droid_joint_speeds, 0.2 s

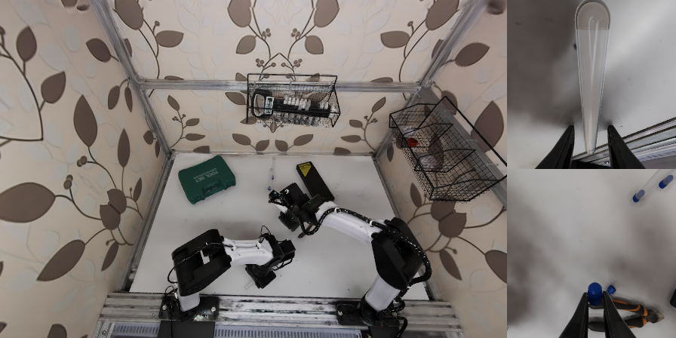R joints 40 103 69 -31 2 -11, 325 -39 88, 36 25 -90, 75 -65 12, 14. L joints -65 105 58 -56 4 -14, 101 74 16, -13 16 -98, -78 -63 0, 36. Camera -98 69 918, 63 3 -78, 2 -100 -1

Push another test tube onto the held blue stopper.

[0.00, 0.00, 0.00, 0.00, 0.00, 0.00, 1.00, -0.01, 0.01, 0.01, -0.01, -0.01, -0.02, 1.00]
